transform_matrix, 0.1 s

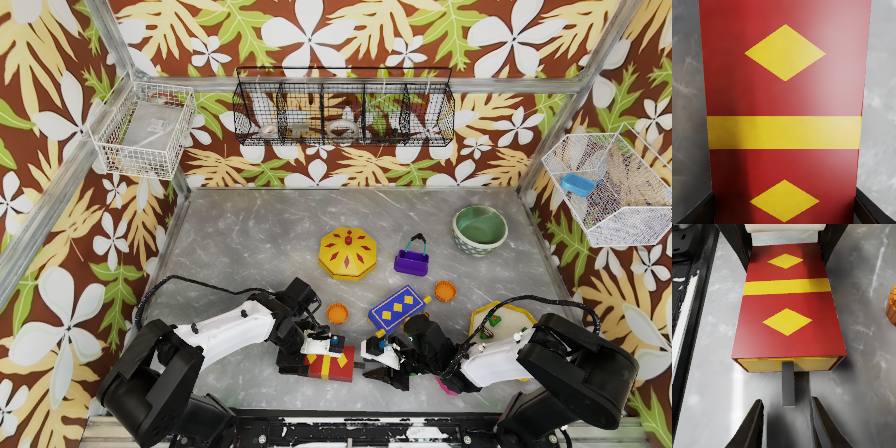R 144 -16 21, 6 81 -58, 99 -11 -6, 31. L 165 127 27, -8 -32 -95, -99 13 4, 73. Camera -117 59 888, 63 0 -78, 0 -100 0
right matrix: 0.118 0.991 0.056 0.144 0.576 -0.114 0.810 -0.016 0.809 -0.063 -0.584 0.021; gripper: 0.031
left matrix: -0.106 -0.991 -0.076 0.165 -0.940 0.125 -0.317 0.127 0.324 0.038 -0.945 0.027; gripper: 0.073

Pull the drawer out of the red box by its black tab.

right matrix: 0.095 0.992 0.082 0.152 0.561 -0.121 0.819 0.001 0.823 -0.032 -0.568 0.021
left matrix: -0.105 -0.993 -0.053 0.168 -0.939 0.117 -0.323 0.128 0.327 0.016 -0.945 0.026; gripper: 0.062
